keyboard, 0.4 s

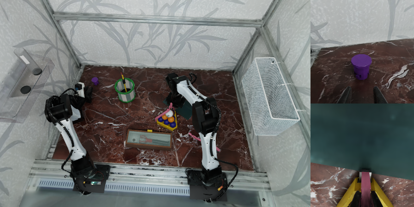R 119 922 524, -2 100 -3, 88 0 -47, 11. L -434 928 671, 29 9 95, 96 0 -29, 30. Camera 972, 0 86 51, 100 0 0

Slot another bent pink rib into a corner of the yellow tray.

R> a6 s8 k1 j1 z15 L> x1
